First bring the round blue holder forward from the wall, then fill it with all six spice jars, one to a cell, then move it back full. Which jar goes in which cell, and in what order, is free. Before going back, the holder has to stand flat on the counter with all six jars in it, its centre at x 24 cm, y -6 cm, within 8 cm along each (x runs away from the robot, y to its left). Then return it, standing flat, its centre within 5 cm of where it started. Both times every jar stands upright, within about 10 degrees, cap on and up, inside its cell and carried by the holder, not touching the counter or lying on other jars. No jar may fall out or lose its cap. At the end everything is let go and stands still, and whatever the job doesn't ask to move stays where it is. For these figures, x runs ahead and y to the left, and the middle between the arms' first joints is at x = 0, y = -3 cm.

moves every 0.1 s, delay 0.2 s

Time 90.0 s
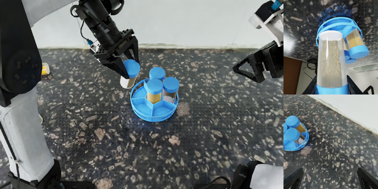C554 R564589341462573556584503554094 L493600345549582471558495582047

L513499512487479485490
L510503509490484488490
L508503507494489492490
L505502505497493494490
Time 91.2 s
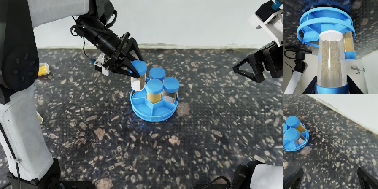C554 R564589341462573556584503554094 L498605349570567476533499594047

L498496499
L499496500
L498496500
L498495499
L499495499
L499496499
L498496499
L499496499
L498496499
L498496499
L499496499
L498496499
L498496499
L498496499
L499496499
L498496499
L499496499
L499496499
L499496499
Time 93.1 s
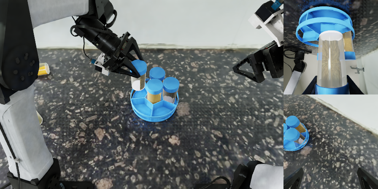C554 R564589341462573556584503554094 L498605350571566476532499595047

L499496499
L499496499
L501498498498499498490
L502501497498499498490
L504504496498499497490
L504505496
L503504498500500497490
L502503500501500497490
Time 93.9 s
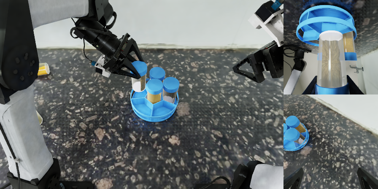C554 R564589341462573556584503554094 L498606348572565475531502595047

L502504500
L501505500
L501503501
L500502501
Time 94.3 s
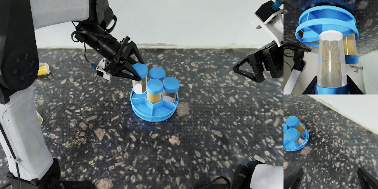C554 R564589341462573556584503554094 L499607348574563476531501595047

hold
hold
hold
hold
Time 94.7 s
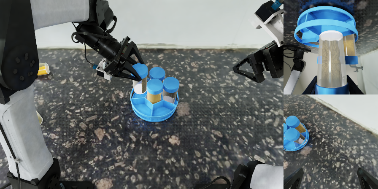C554 R564589341462573556584503554094 L499608349574563476531500595047

hold
hold
hold
hold
L500503500
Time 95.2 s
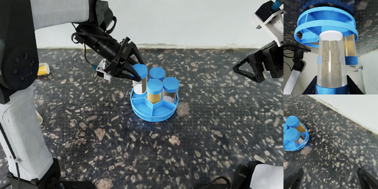C554 R564589341462573556584503554094 L499608349574563476531500595047

L501505500
L501507500
L501507501
L501509501
L501510501
L501510500
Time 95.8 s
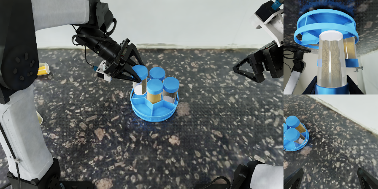C554 R564589341462573556584503554094 L499609348574563476531500595047

L501511501
L501512501
L501512501
L501512500
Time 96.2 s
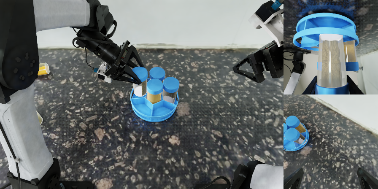C554 R564589341462573556584503554094 L499612348574563477531499595047

L501512500
L501511500
L501511501
L501512501
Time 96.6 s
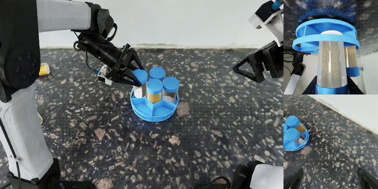C554 R564589341462573556584503554094 L499614348574563477531499595047

L501509501
L501507500
L501505500
L501504500
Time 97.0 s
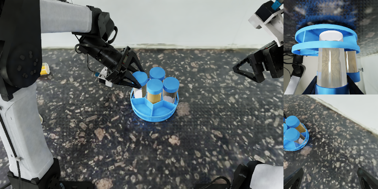C554 R564589341462573556584503554094 L499616348574563477531499595047

L501504500
L501504500
L501504500
L501504500
L501504499
L501503499
hold
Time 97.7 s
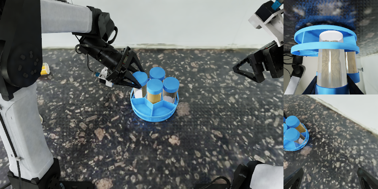C554 R564589341462573556584503554094 L499616349574563477531499595047

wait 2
L502501499
L502501499
L502502499
L501503499
L501503499499500500514
L501502499499500500511
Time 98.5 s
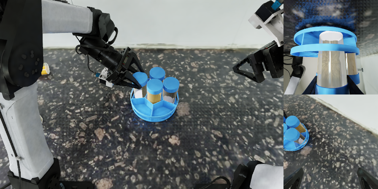C554 R564589341462573556584503554094 L499617349574563477531499595047

L501502499499500500510
L501502499
L501502499
L501502499
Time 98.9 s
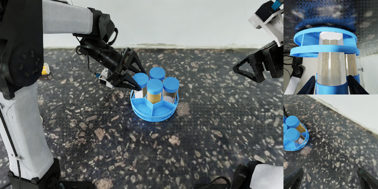C554 R564589341462573556584503554094 L499617349575562477531499595058

L497488500
L492474501
L486462503
L482455505501499501500
L476464503502498502500
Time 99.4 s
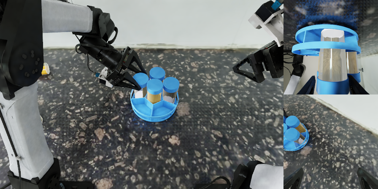C554 R564589341462573556584503554094 L498614349574562475531501595058

L473474499502498503500
L465482498503497505500
L457486501505496507500
L454488503506495509500
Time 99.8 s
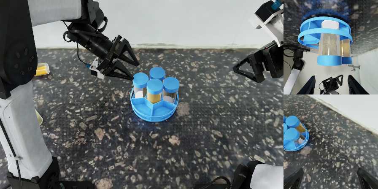C554 R564589341462573556584503554094 L491607351575562478527502596058

L452490502507496510500
L452492501506496510500
L451494501506496511500
L461494499505498510500
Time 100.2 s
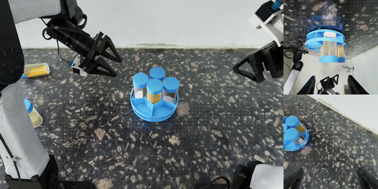C554 R564589341462573556584503554094 L479606354574566485520500598058

L461493499505498510505
L458493499505498511505
L452492501506496511500
L459491501506497510500
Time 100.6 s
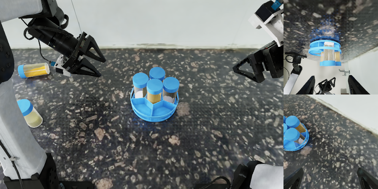C554 R564589341462573556584503554094 L466608355570571491514500599062

L460491501505498511505
L459491501505498511505
L453492502505496512500
L459494500503497511500
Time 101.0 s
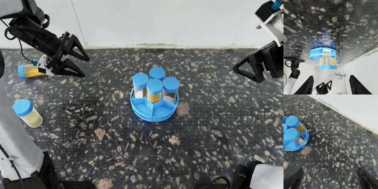C554 R564589341462573556584503554094 L455608357566575497508497600065

L459496500502497511506
L458496500502497511506
L452498501501496511500
L459501500500497510500
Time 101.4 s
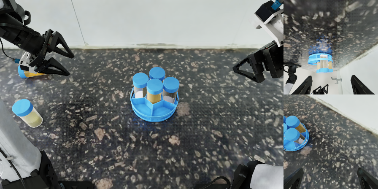C554 R564589341462573556584503554094 L442607359560580504502493600071

L459503500499497510500
L458503499499497511500
L452501501499496511500
L458500500499497510500
